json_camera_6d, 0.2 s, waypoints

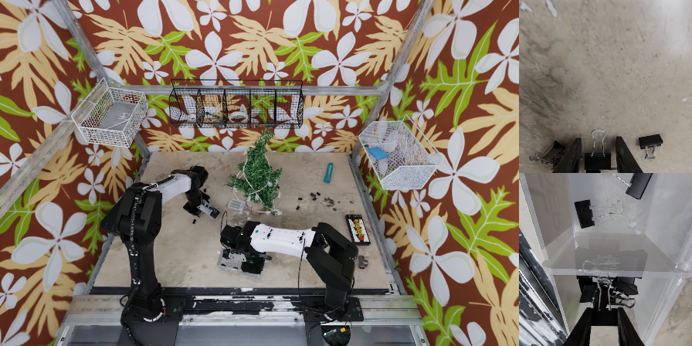R -11 342 811, 8 65 76, 18 -75 63, 24. L -266 178 988, 0 64 77, -53 65 -54, 28. Camera 891, 0 -64 -77
{"right": {"position": [-0.011, 0.342, 0.811], "rotation": [-0.980, -0.084, 0.178, 0.179, -0.755, 0.631], "gripper": 0.024}, "left": {"position": [-0.266, 0.178, 0.988], "rotation": [0.848, 0.409, -0.338, -0.530, 0.652, -0.542], "gripper": 0.028}}

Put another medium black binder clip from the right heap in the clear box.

{"right": {"position": [-0.011, 0.342, 0.811], "rotation": [-0.980, -0.084, 0.178, 0.179, -0.755, 0.631], "gripper": 0.039}, "left": {"position": [-0.266, 0.181, 0.989], "rotation": [0.852, 0.403, -0.334, -0.523, 0.652, -0.549], "gripper": 0.004}}
